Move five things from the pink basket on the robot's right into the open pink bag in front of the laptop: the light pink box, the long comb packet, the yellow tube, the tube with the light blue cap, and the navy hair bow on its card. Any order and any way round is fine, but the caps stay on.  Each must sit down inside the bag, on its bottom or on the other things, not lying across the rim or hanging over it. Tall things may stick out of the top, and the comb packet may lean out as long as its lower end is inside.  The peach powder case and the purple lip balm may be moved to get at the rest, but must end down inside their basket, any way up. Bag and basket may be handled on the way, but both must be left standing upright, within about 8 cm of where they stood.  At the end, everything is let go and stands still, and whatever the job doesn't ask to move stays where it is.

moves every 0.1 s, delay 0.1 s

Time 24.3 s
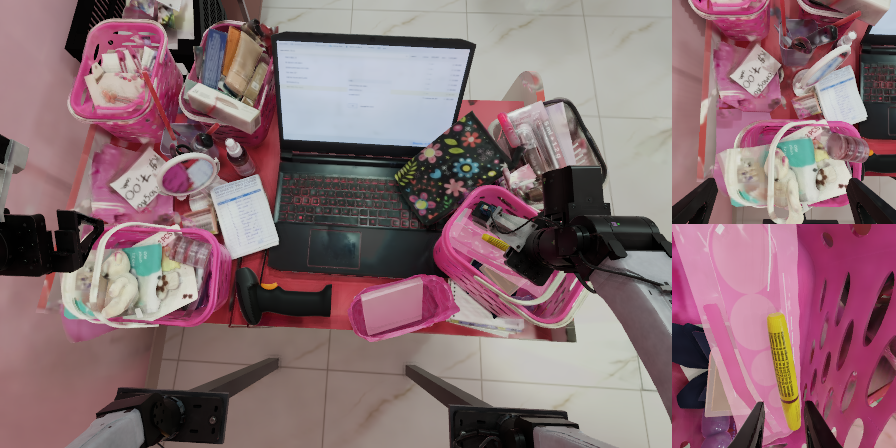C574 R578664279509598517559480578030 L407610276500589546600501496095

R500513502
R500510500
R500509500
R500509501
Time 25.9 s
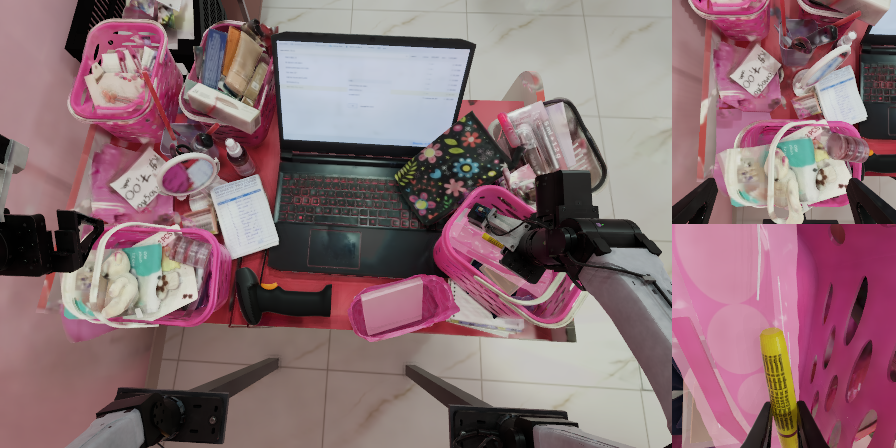C574 R579669281510598518558480579018 L407610276500589546600501496095

R500501499500500500495
R500501499500500500495
R500501498499500501508
hold
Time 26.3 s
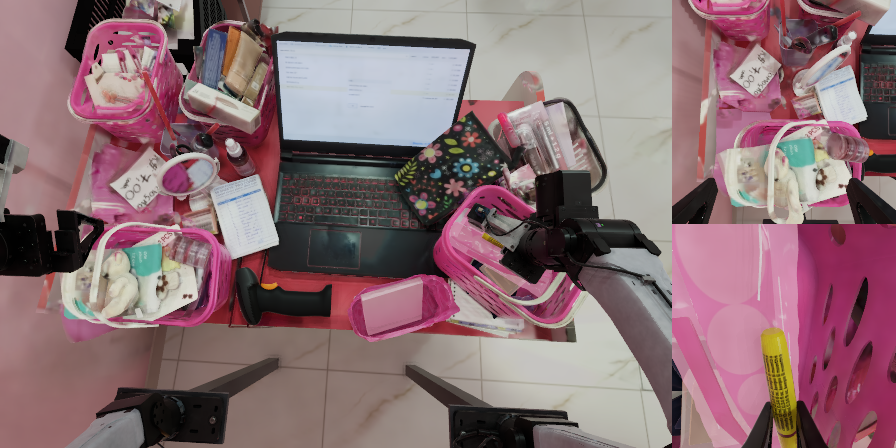C574 R579669281510598519558479579018 L407610276500589546600501496095

hold
hold
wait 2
R493487498499502505500
R488473497499504509500
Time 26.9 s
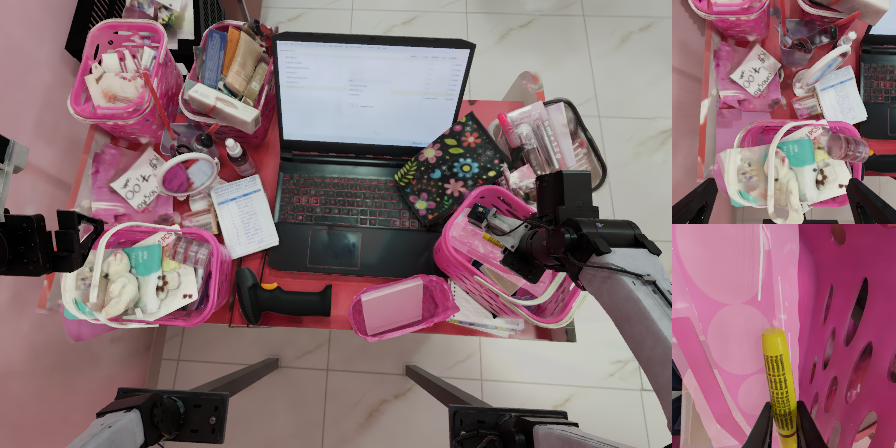C574 R579669281509598518558480579018 L407610276500589546600501496095

R479457498499506516500
R474444502501509520500
R475430502501506518500
R476421498499502514500
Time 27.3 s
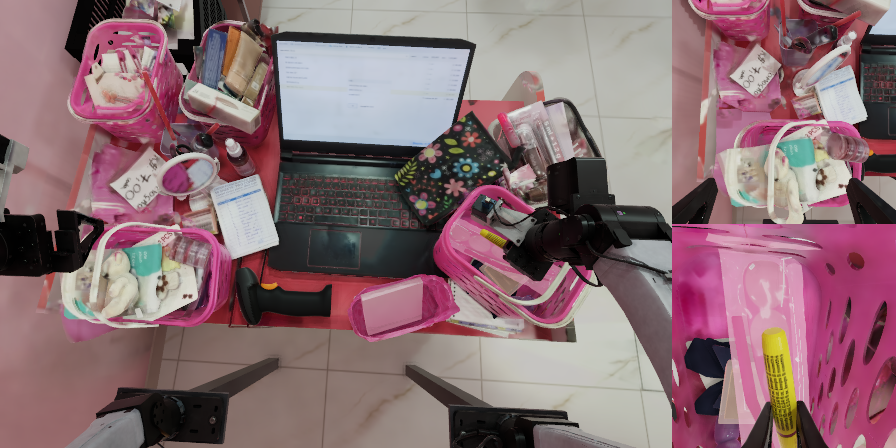C574 R575663280499599514562489578018 L407610276500589546600501496095

R471428488497493509500
R465442478495486506500
R458469466493479504500
R456484464493475503500
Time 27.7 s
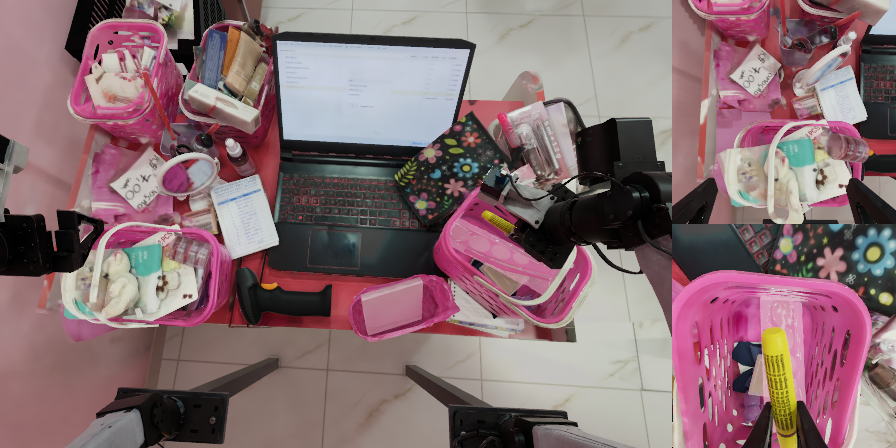C574 R568642282488598516560494580018 L407610276500589546600501496095

R471489475497482502500
R472489478500482502500
R470489477502480502500
R475489481503483502500
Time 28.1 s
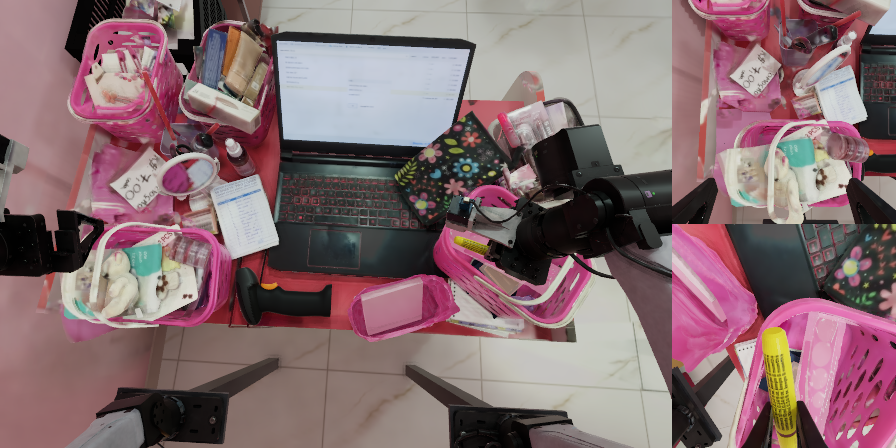C574 R555640273484599504539503592018 L407610276500589546600501496095

R471489479502481503500
R470489479502479503500
R476490483502484502500
R471490479502481502500
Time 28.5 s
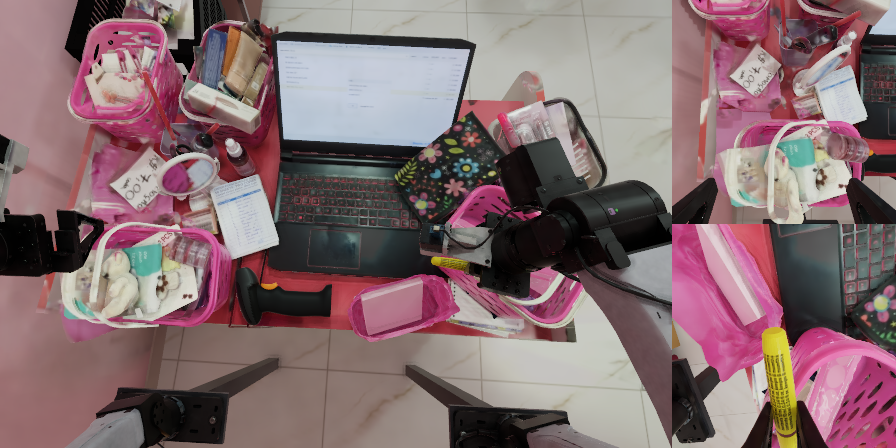C574 R546640267482598500520504598018 L407610276500589546600501496095

R470491478502480503500
R477491482502484502500
R474492480501482503500
R475493480501482503500
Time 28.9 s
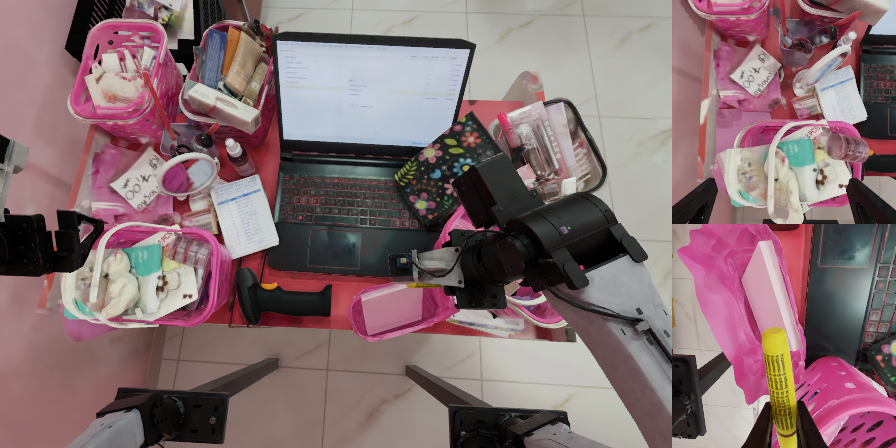C574 R537640262482598496502505600018 L407610276500589546600501496095

R476494482501484502500
R478499483501486502500
R483503486500490502500
R486505489500491502500
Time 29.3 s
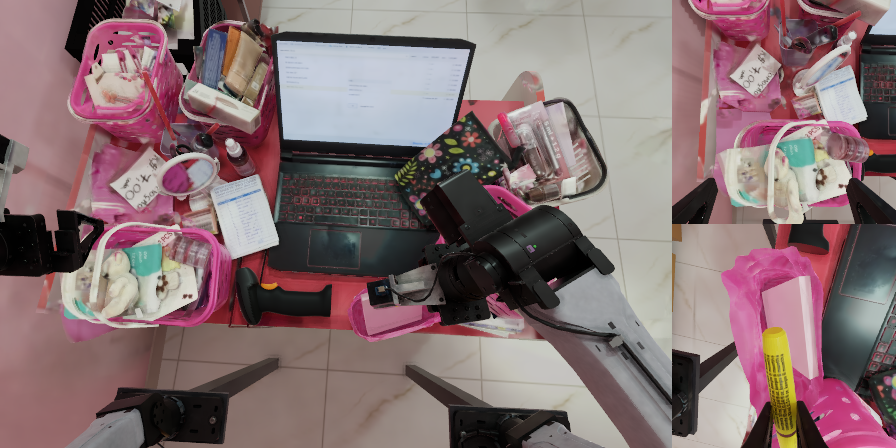C574 R530641257482598492485505599018 L407610276500589546600501496095

R486503492501493502500
R487502495502494503500
R488502496502495502500
R489501496501495502500
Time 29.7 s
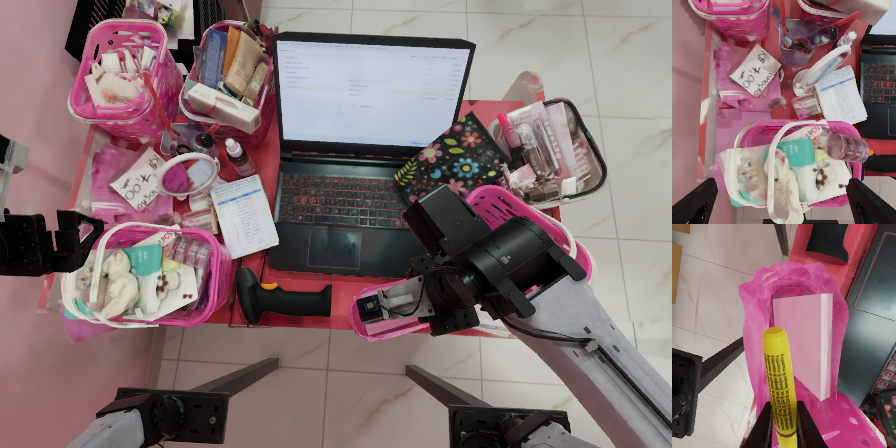C574 R527644254483598489478507597018 L407610276500589546600501496095

R489500497501495502500
R490502497501495502500
R491502497501496502500
R493501498501497502500
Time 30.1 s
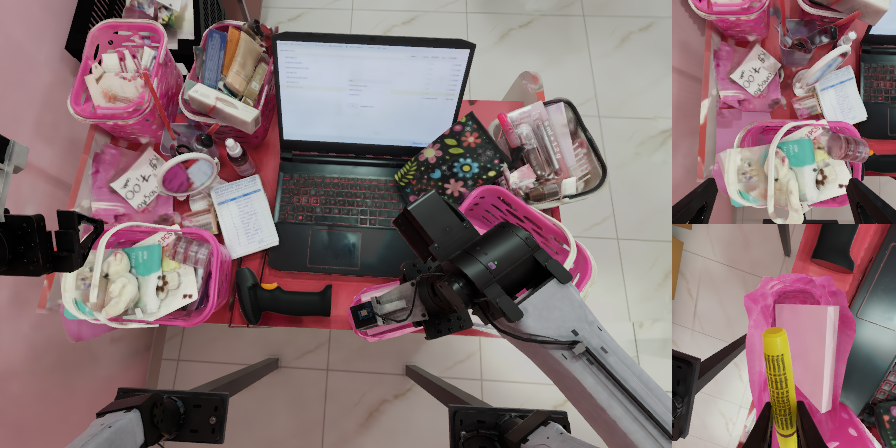C574 R525645253483598489474507596018 L407610276500589546600501496095

R494498499
R495497500
R495497499
R495497499
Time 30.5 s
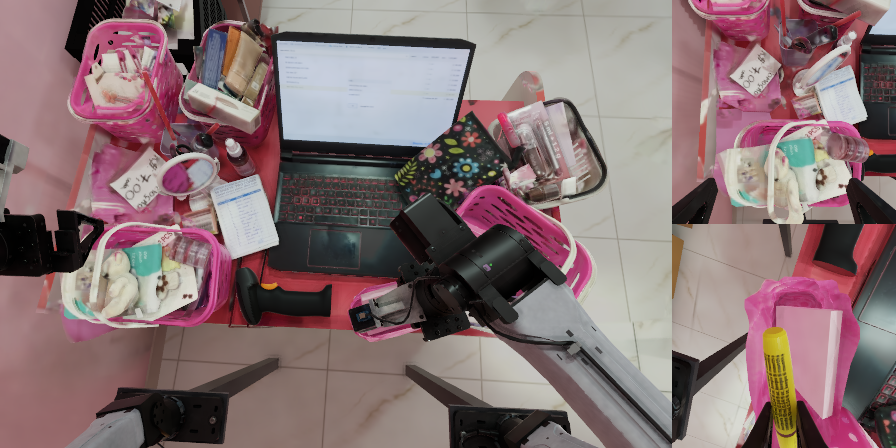C574 R524646252483598489473506596018 L407610276500589546600501496095

R496497499
R497497500
R498497501
R499497501
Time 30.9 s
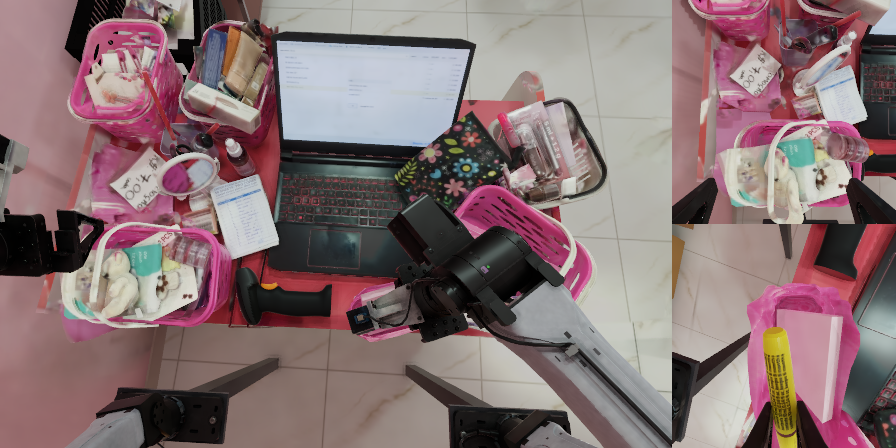C574 R523646252482598488472506596018 L407610276500589546600501496095

R499497501
R499497501
R499497501
R499497501
R500498501
R500498501
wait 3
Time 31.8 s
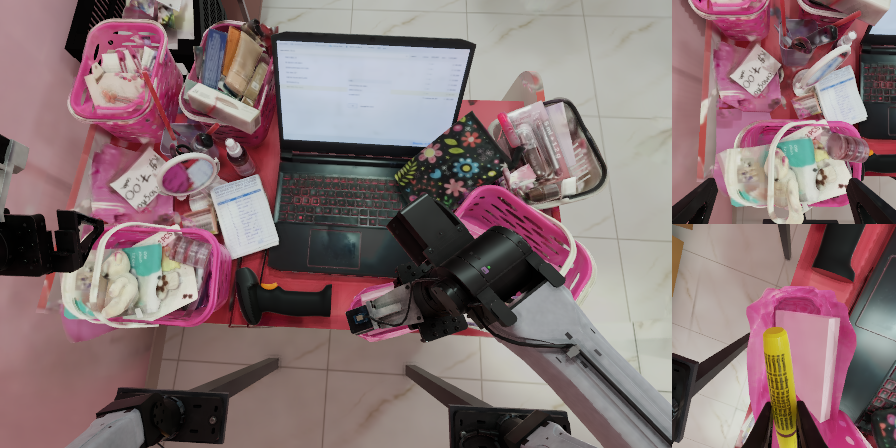C574 R523645252482598489472505596018 L407610276500589546600501496095

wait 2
R502515498497500499500
R503529497494500498500
R503536496493500498500
R503540496493500498500
R502537498494501498500
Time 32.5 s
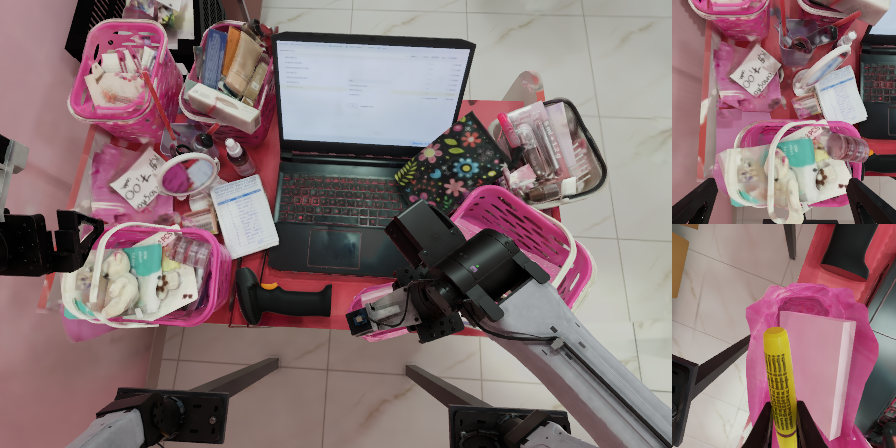C574 R523650251482597486471508595018 L407610276500589546600501496095

R502534499495501498500
R501528500495501499500
R502525499496500499500
R502522498496500499500
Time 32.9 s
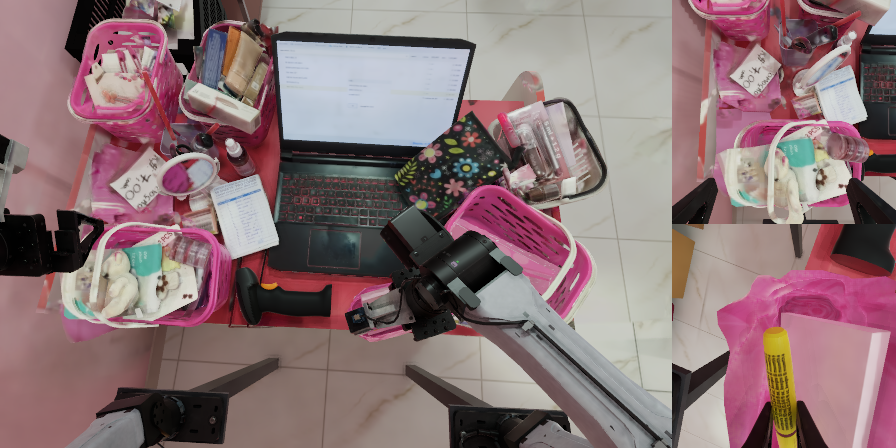C574 R523658251483597482471512595018 L407610276500589546600501496095

R503521497496500499500
R503520496496500498500
R504520496496500498500
R504520496496500498500
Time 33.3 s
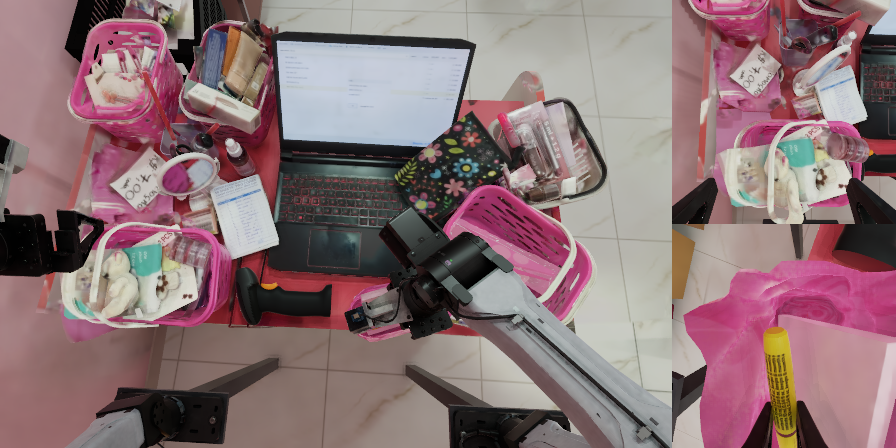C574 R523662251483597481471513595018 L407610276500589546600501496095

R504519495496500498500
R504516496496501498500
R504513496496501498500
R504511496496501498514
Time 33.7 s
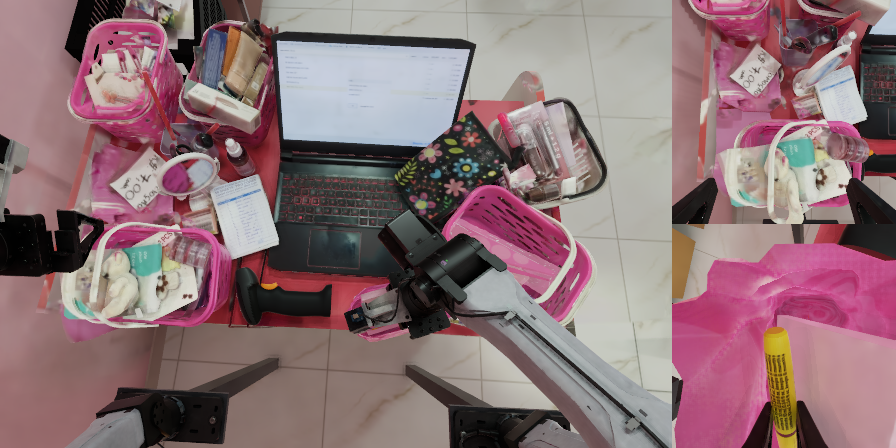C574 R523664251483597481470513595018 L407610276500589546600501496095

R504511495496501498507
R505510495496501498500
R505510495496501498500
R505509496496501498500
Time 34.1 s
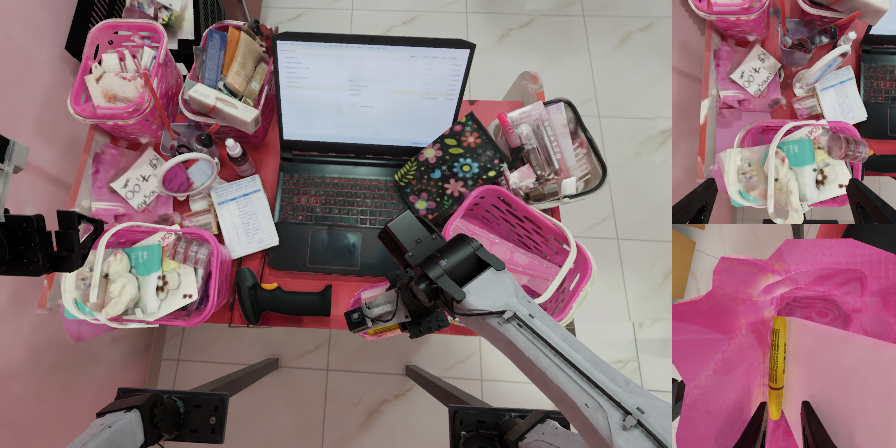C574 R523665250483597480471514595025 L407610276500589546600501496095

R503506497
R501502499
hold
hold
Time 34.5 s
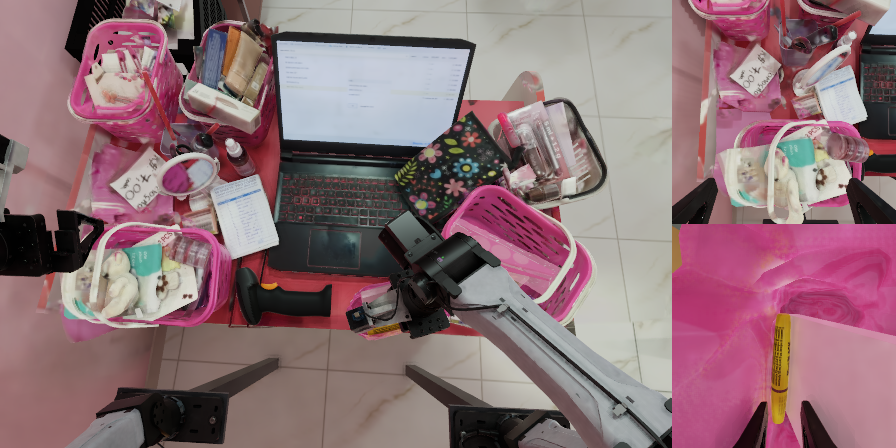C574 R524667250484596478472517594025 L407610276500589546600501496095

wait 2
R502477503506501501500
R504453508512502502500
R511434515516508501500
R518422522519513500500
R531440522514519497505
R541462518508523495505
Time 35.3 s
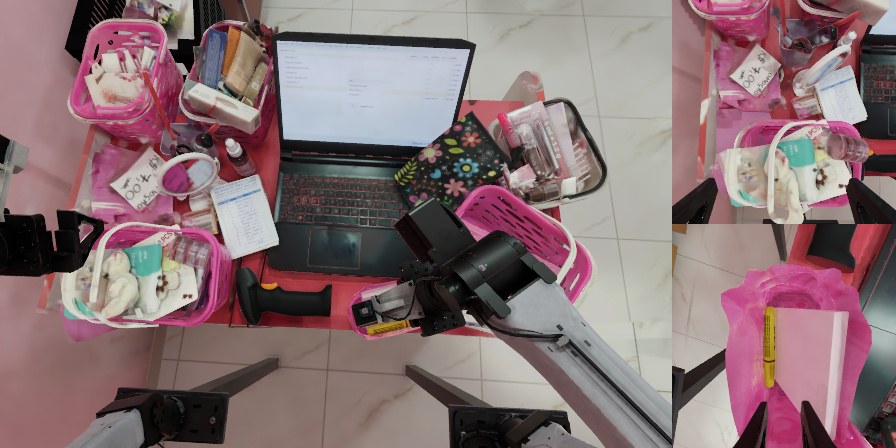C574 R526650255479597493477502597026 L407610276500589546600501496095

R537481511504520494500
R537486513504520495505
R537485517505521497505
R531485515506518498500
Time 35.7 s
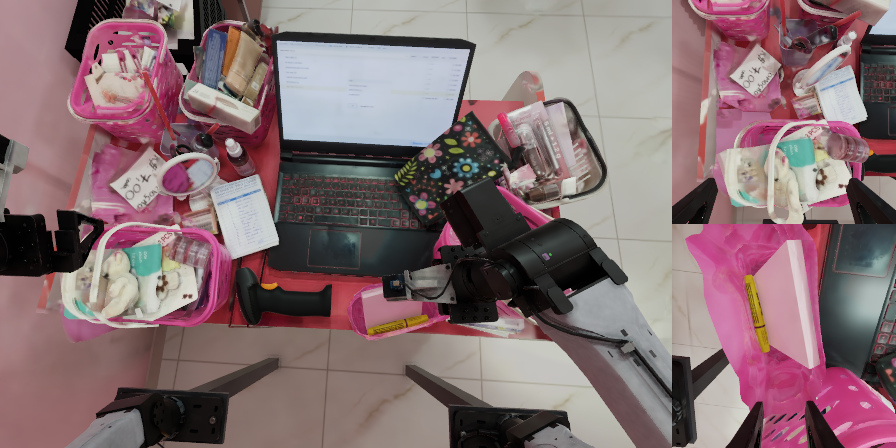C574 R537645259482598498498502600032 L407610276500589546600501496095

R534485517507520498505
R534484518507520498505
R529484516507517498500
R533484518507519498505
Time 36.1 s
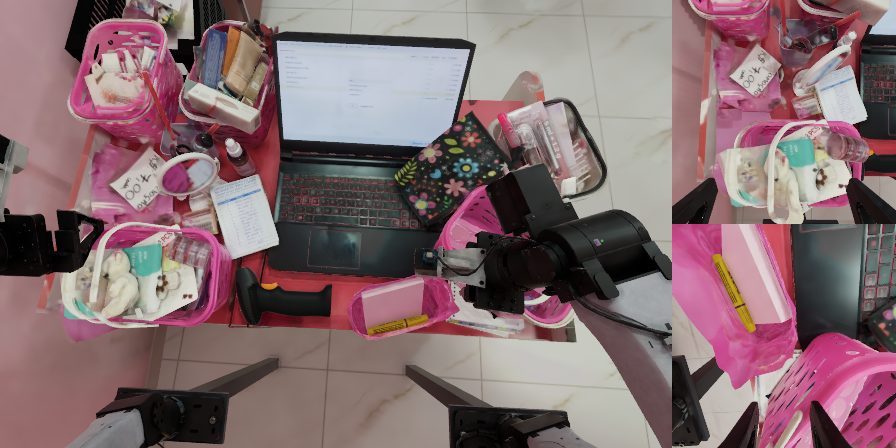C574 R548644264483599502518501598038 L407610276500589546600501496095

R535483520507521497505
R529484517507517498500
R533487520507519497506
R535491521506521497506
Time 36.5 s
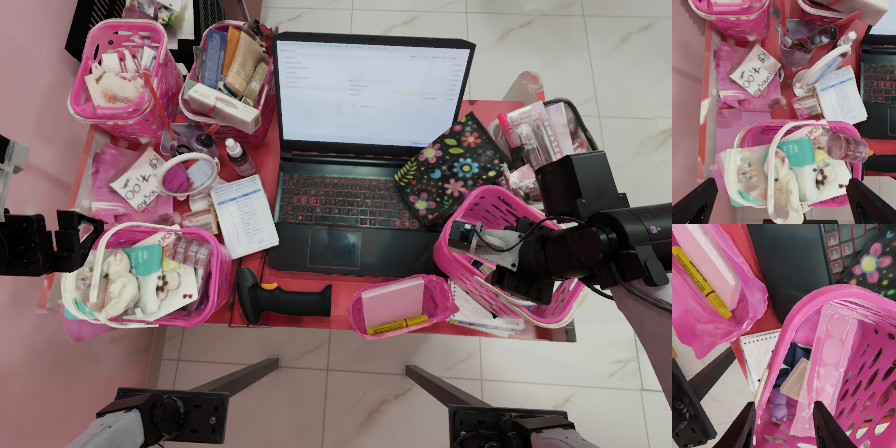C574 R558642268484598507537499593043 L407610276500589546600501496095

R529492520506518497500
R527504523507517498506
R522517524509515499506
R521526524509515500500
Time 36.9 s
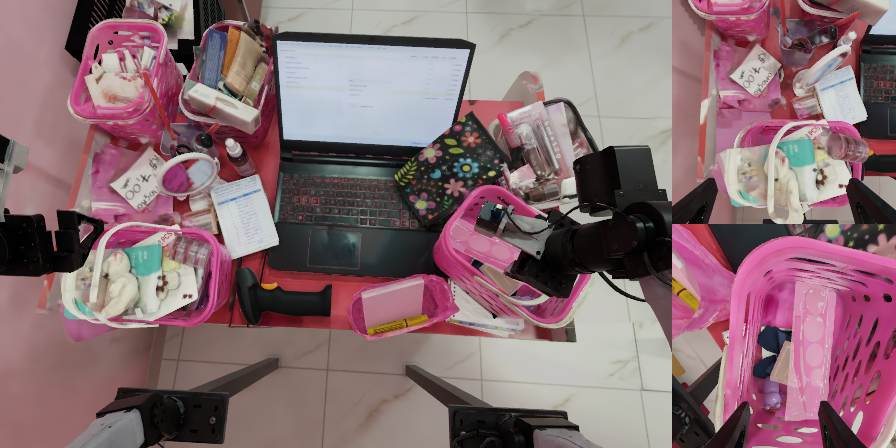C574 R566643271486598511552498585052 L407610276500589546600501496095

R516527522509513501505
R510520523510509501505
R504515523510506501500
R503512520510505501500
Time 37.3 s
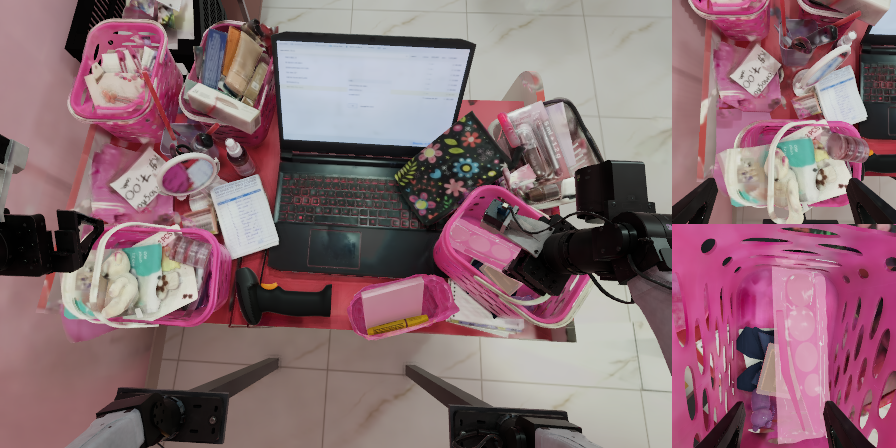C574 R571653274486598514561497579057 L407610276500589546600501496095

R503510518509505501500
R503508515507504501500
R503504515507504500500
R502504514507504500500
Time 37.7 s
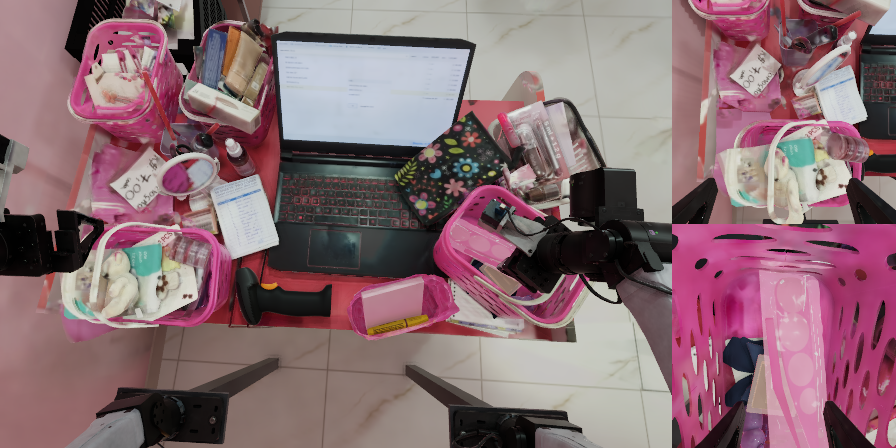C574 R571657276485597518563495578057 L407610276500589546600501496095

R502505512506504500500
R503505512505504501500
R503502512505503500500
R502500511505503500500
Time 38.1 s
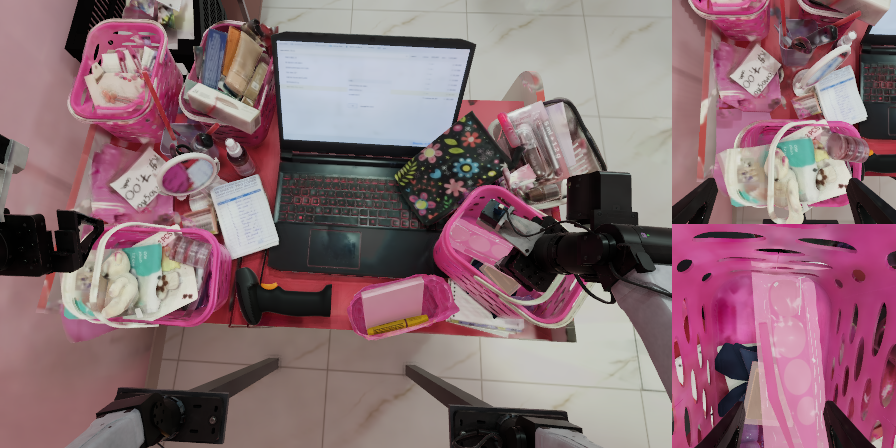C574 R572660277485597520564494577057 L407610276500589546600501496095

R501498509504502500500
R501497508504502500500
R501497508504502500500
R501497507504502499500
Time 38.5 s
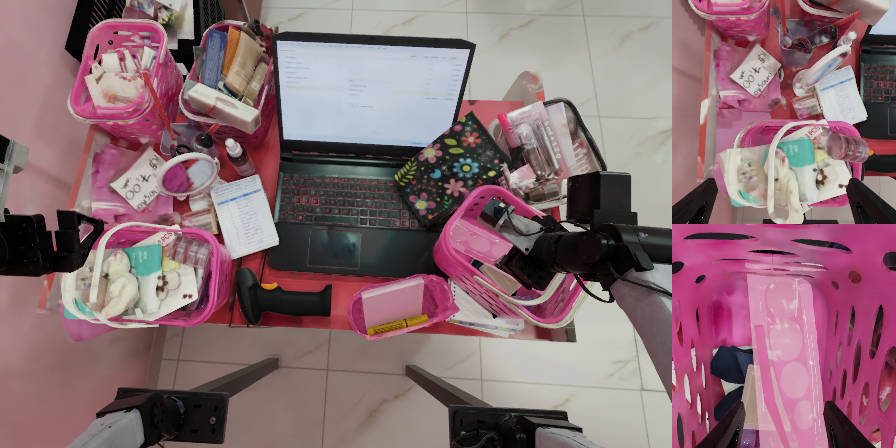C574 R572661278485596522564493576057 L407610276500589546600501496095

R501497506503502499500
R501498504
R502498502
R502498501
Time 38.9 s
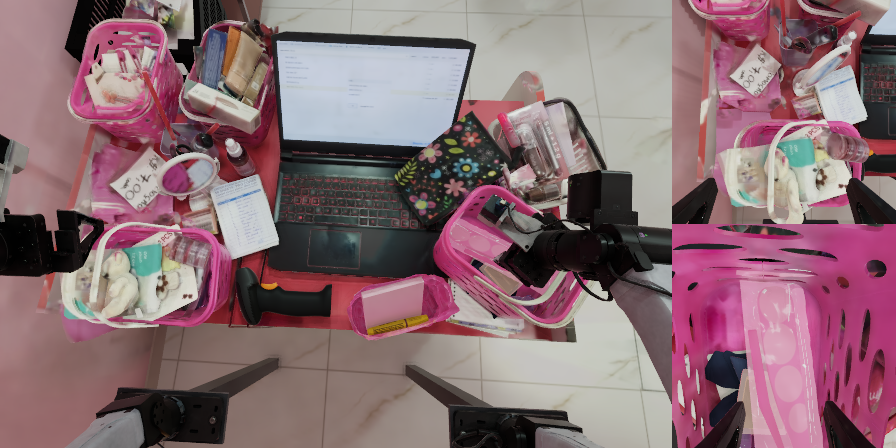C574 R572660279485596524565492575057 L407610276500589546600501496095

R501498500
R501498500
R501498500
R502498500
R501498500
